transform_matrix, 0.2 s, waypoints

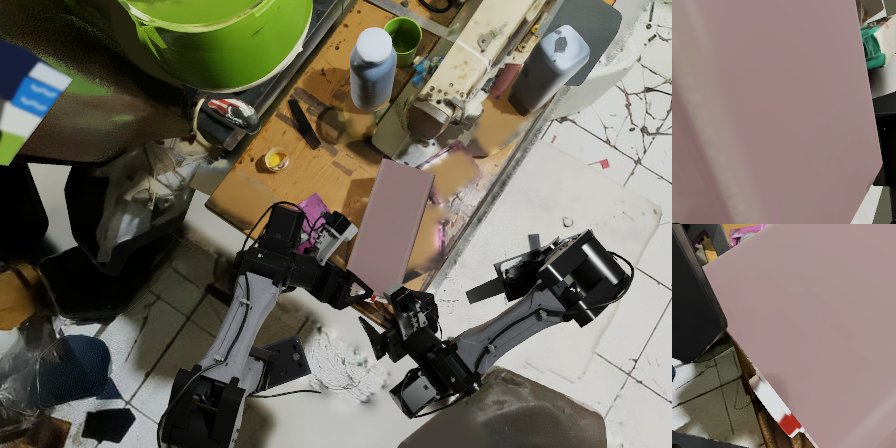R 29 37 98, 78 30 -55, 26 -95 -16, 92. L 90 79 125, -37 -71 -60, -59 -32 75, 92. Camera -18 150 1301, 18 -7 -98, -33 -94 0
right matrix: 0.570 0.261 0.779 0.029 0.020 -0.952 0.305 0.037 0.821 -0.158 -0.548 0.098; gripper: 0.092
left matrix: 0.723 -0.585 -0.367 0.090 -0.622 -0.320 -0.715 0.079 0.301 0.745 -0.595 0.125; gripper: 0.092

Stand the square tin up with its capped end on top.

right matrix: 0.576 0.261 0.775 0.027 -0.059 -0.932 0.357 0.058 0.815 -0.252 -0.522 0.144
left matrix: 0.736 -0.520 -0.433 0.064 -0.626 -0.280 -0.727 0.076 0.256 0.807 -0.532 0.171
